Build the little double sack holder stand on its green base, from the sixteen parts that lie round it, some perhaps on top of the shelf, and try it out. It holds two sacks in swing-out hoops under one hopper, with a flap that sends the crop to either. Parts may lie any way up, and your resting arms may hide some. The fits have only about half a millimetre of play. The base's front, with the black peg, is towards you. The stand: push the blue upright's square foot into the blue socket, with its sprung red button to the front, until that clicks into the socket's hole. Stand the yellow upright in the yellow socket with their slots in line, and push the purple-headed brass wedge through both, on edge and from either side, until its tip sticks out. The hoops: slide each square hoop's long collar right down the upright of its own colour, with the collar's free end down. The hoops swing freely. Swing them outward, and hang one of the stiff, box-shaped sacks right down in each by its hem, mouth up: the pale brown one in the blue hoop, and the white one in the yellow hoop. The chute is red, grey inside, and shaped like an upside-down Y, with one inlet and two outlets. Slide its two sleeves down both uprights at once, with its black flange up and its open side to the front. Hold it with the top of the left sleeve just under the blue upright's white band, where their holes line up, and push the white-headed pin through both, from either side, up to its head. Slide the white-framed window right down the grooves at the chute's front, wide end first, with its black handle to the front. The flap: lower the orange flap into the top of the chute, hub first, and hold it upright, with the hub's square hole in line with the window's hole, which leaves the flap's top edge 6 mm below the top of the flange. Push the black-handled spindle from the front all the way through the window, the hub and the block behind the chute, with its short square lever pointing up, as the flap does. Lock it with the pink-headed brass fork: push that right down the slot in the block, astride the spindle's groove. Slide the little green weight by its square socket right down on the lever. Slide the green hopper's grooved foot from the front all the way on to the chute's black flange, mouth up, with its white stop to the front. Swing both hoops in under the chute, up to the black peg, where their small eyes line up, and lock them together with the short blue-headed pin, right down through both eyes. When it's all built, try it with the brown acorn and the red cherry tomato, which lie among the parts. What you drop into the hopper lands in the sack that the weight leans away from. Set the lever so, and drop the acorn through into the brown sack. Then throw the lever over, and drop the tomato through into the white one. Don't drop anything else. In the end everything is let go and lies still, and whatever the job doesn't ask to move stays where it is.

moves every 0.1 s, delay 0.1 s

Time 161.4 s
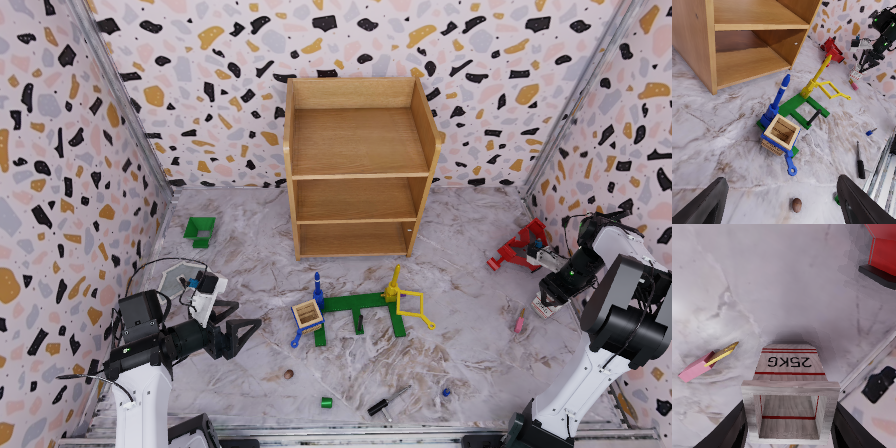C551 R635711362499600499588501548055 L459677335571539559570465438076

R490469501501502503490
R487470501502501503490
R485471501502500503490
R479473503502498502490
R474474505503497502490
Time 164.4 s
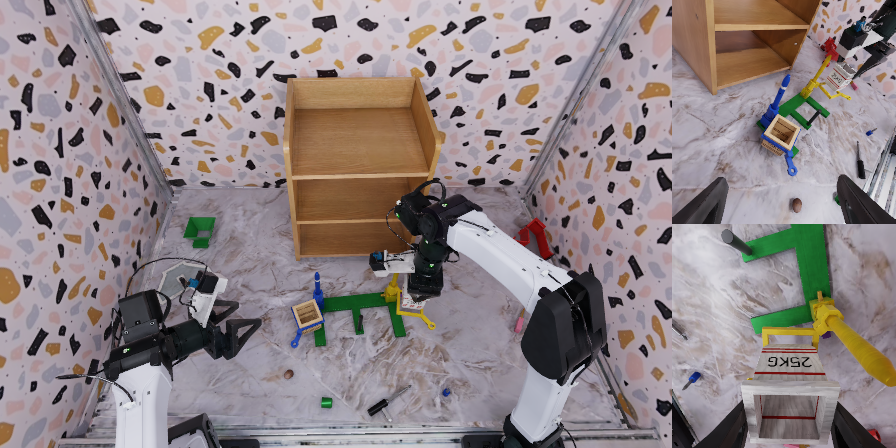C551 R547690355496600500514501599055 L459677335571539559570465438077

hold
hold
hold
hold
hold
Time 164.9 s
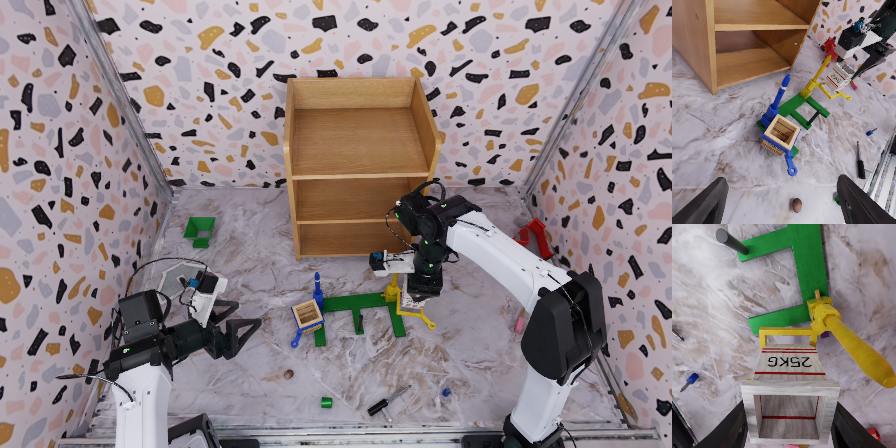C551 R547691355497600500515500599055 L459677335571539559570465438077

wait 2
R499497500502500501490
R499494501504499503490
R498500502503499502490
R498505502
R498508503
R498510503
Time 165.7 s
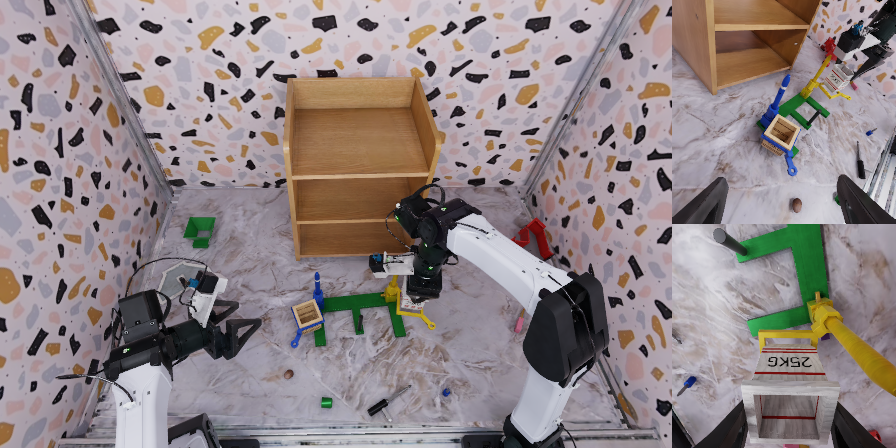C551 R547693355497600501515499599055 L459677335571539559570465438077

R497509505502499502490
R496510506503499502490
R497513505
R498515504
R497513504
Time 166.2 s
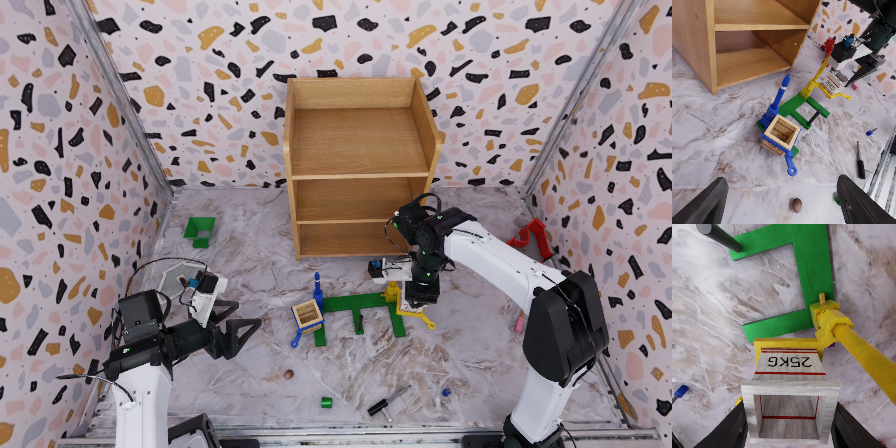C551 R547698355496600502515499599055 L459677335571539559570465438077

R497511504
R497510504
R497511503
R497511503
R497511504
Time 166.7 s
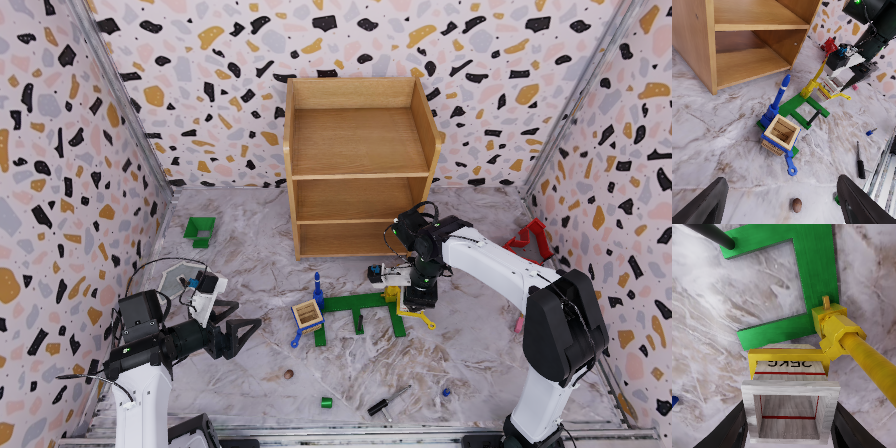C551 R547703355496600503515498599055 L459677335571539559570465438077

R498510502500499500490
R500510500498499499490
R500508500
R500507500
R500506500
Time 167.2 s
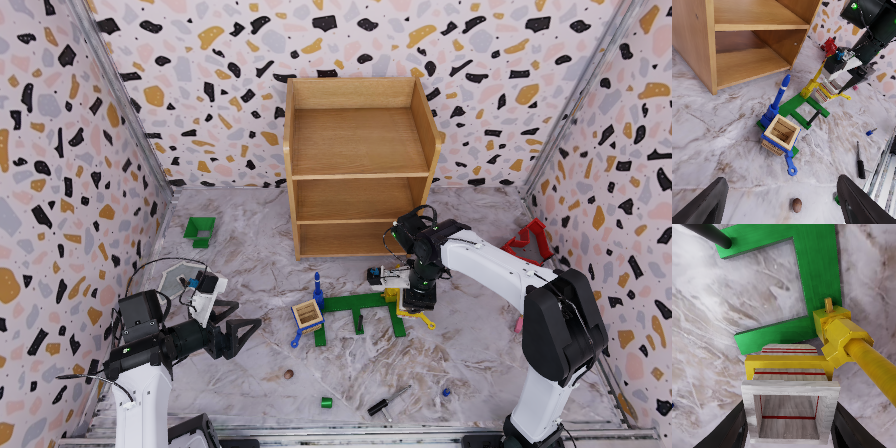C551 R547705355496600503515498599055 L459677335571539559570465438077

R500505500
R500505500
R500505500
R500505500
R500503500
hold
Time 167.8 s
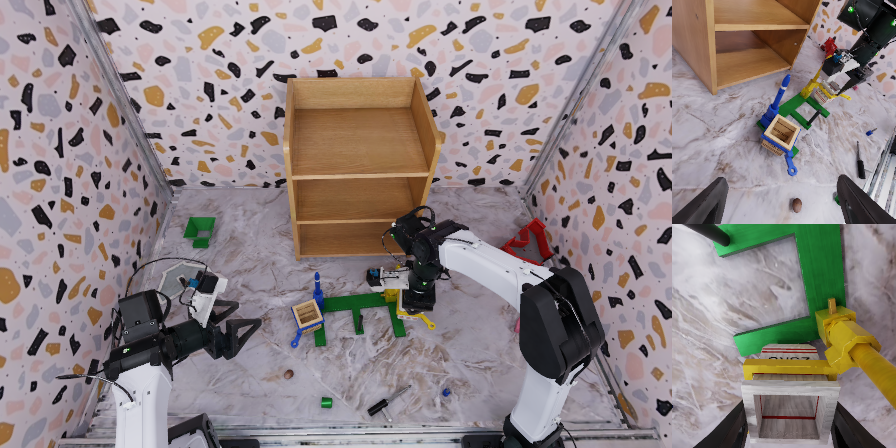C551 R547706355497600502515499599055 L459677335571539559570465438077

hold
hold
R500500500500500501523
R500500500500500501523
R500500500500500500517
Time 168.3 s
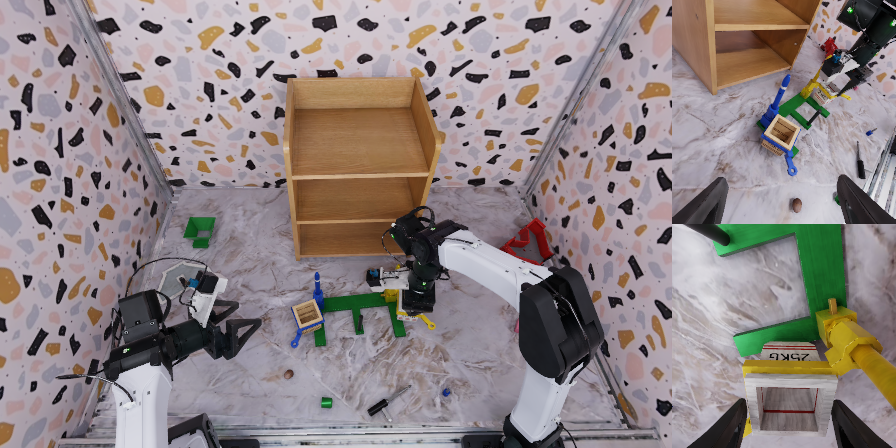C551 R547706355497600502514499599068 L459677335571539559570465438077

hold
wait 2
R504490501501501499500
R509481502502502498500
R511474501501502498500
R510468500
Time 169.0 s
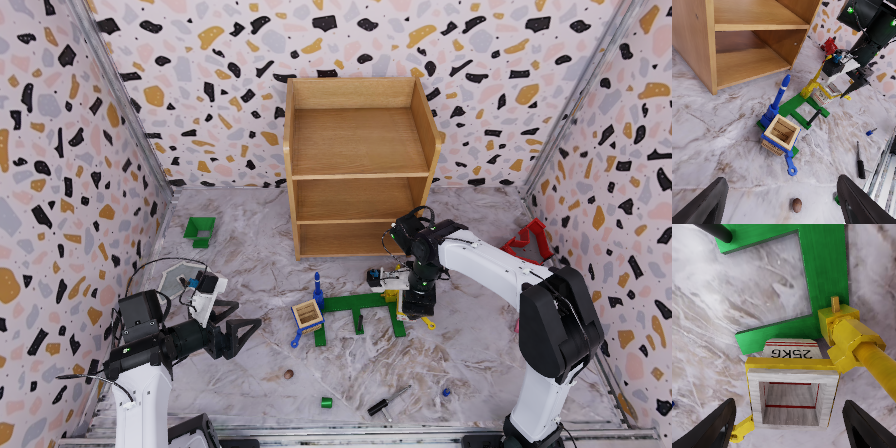C551 R547706355497600501514500599077 L459677335571539559570465438077

R514464501502501498500
R518462500502501497500
R528463504501501495500
R536465507501502493500
R546468519504502493460
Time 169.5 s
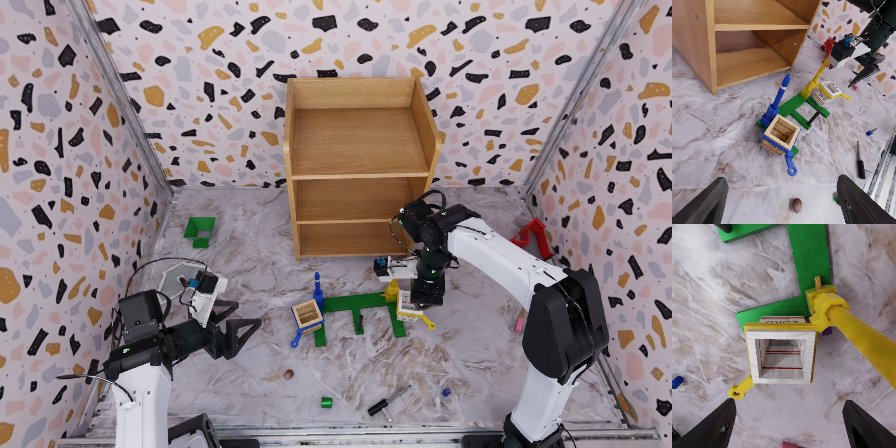C551 R552696357500600501516499599077 L459677335571539559570465438077

R551471528507501494460
R557479538508500494466
R560486543509498493487
R564496544507497492493
R567503544506497491500
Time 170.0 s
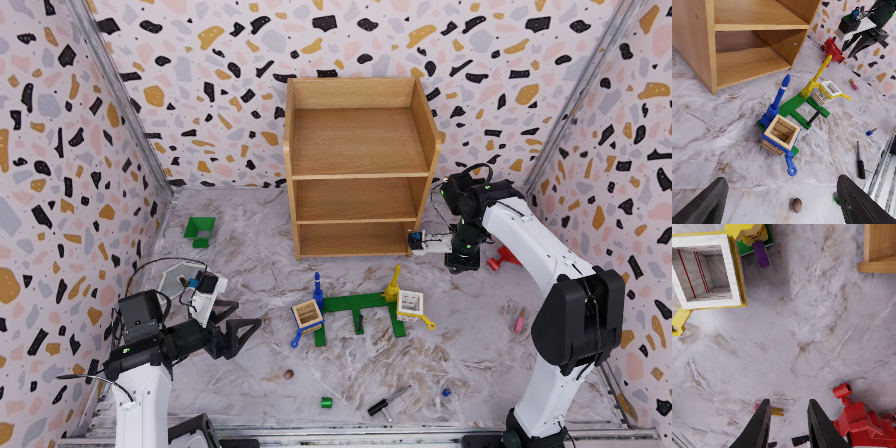C551 R573689370505599509521490597026 L459677335571539559570465438077

R570505541506497490500
R573505539506497490500
R575504533505497490500
R577503530505497489500
R574505525504497490500
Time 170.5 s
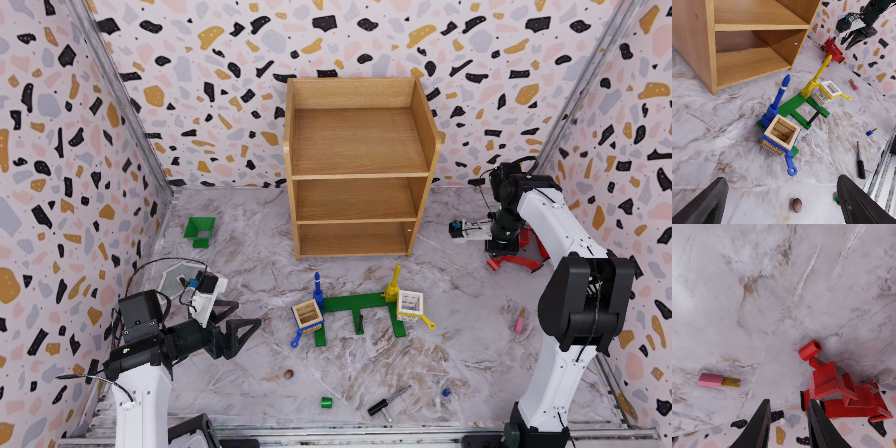C551 R601693383514598512521485597026 L459677335571539559570465438077

R571507521504497491500
R560514516504498493500
R551520513503499494500
R532522508500499496500
R518524502497499498500
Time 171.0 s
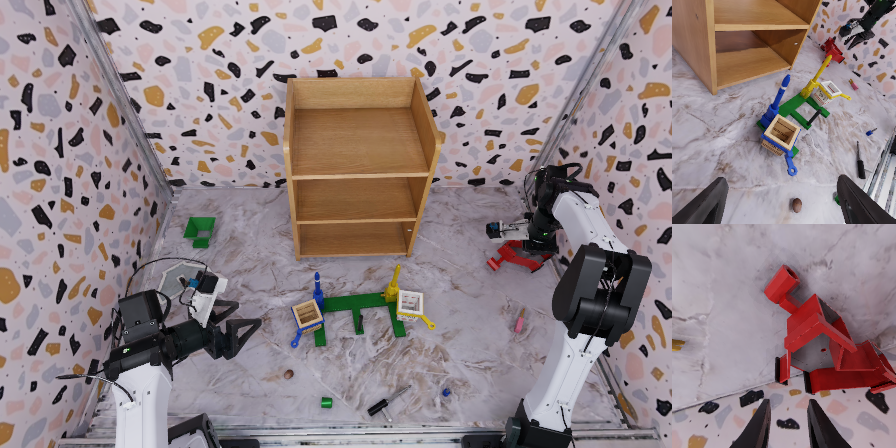C551 R627699388521597514521481596026 L459677335571539559570465438077

R507517500497499499500
R504509499
R503502501
R503501501
R502501500
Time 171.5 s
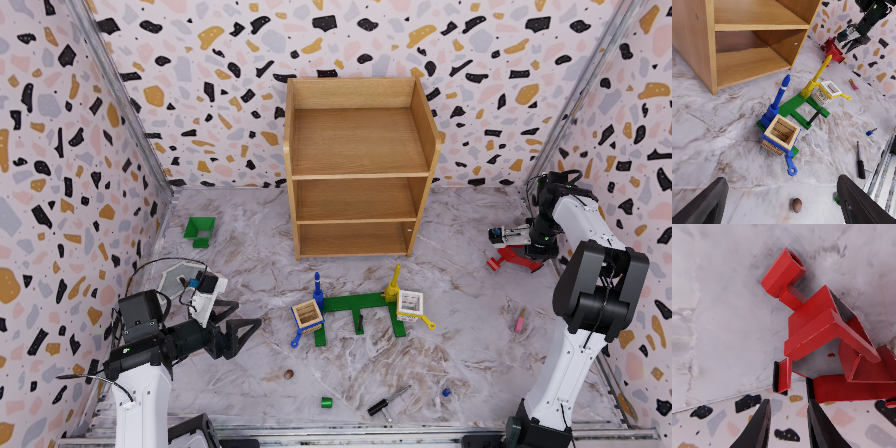C551 R629704389521597512520483597026 L459677335571539559570465438077

R503501500
R502501500
R502501500
hold
hold
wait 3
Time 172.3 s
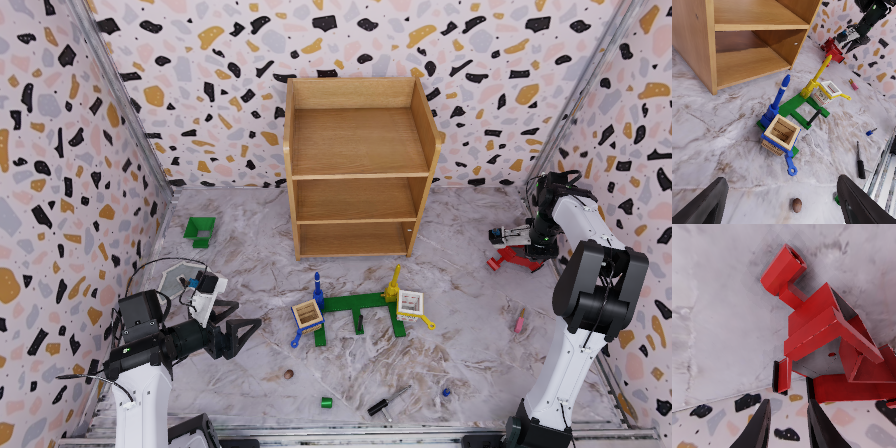C551 R629704389522597512520484597026 L459677335571539559570465438077

R502503503
R503507505502500499500
R505514507
R506519507
R507521506
R507522506
R506518502500500500500
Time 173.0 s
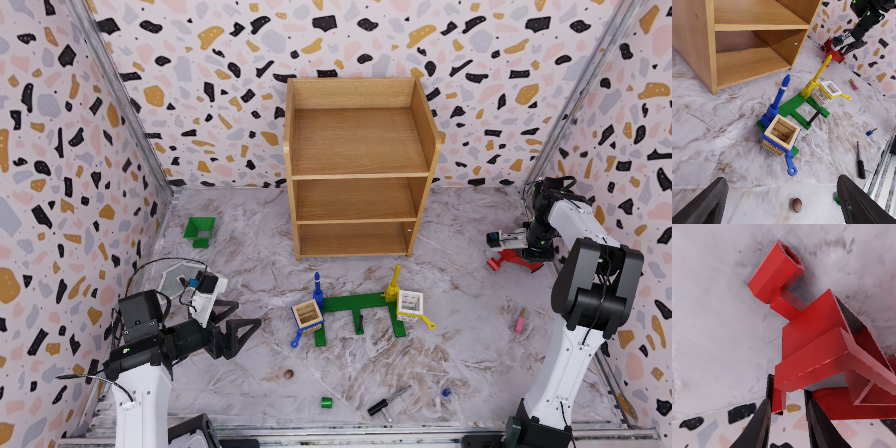C551 R630711390522597513519483597026 L459677335571539559570465438077

R504516498499500501500
R503510497
R502505498
R501502499
hold
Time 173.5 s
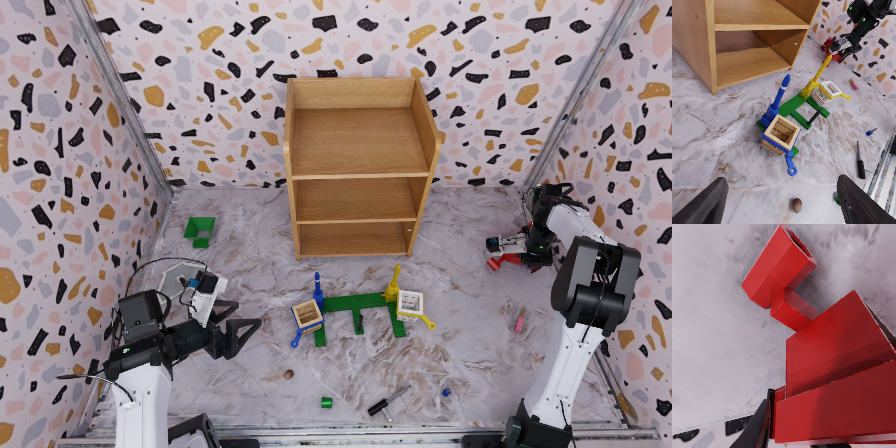C551 R632715390522597512520484597026 L459677335571539559570465438077

hold
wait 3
R500501499500500500474
R499500500500500500474
R499500500500500500490
hold
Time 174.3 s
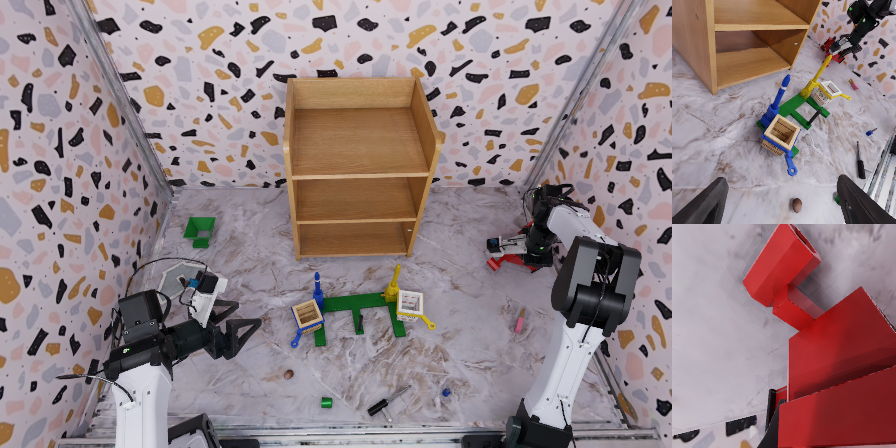C551 R632716390522597511520484597003 L459677335571539559570465438077

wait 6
R496488500
R493477500499499501498
R493469499500500501498
R493462501502501500498
R490458507508500498498
R486452512514499495498
